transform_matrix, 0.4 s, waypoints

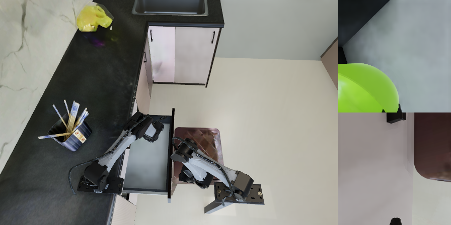R 135 -59 -286, 23 53 -81, 0 -84 -55, 0. L 430 217 -322, 44 54 -72, -30 -67 -68, 5. Camera -158 -16 907, 54 4 -84, 6 -100 -1
right matrix: 0.973 -0.004 0.232 0.135 -0.130 -0.836 0.534 -0.059 0.192 -0.549 -0.813 -0.286; gripper: 0.000
left matrix: 0.848 -0.299 0.437 0.430 -0.513 -0.669 0.537 0.217 0.132 -0.680 -0.721 -0.322; gripper: 0.005

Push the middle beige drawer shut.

right matrix: 0.973 -0.004 0.230 0.135 -0.129 -0.835 0.534 -0.059 0.190 -0.550 -0.814 -0.286
left matrix: 0.926 -0.209 0.315 0.424 -0.348 -0.798 0.493 0.155 0.148 -0.566 -0.811 -0.278; gripper: 0.000
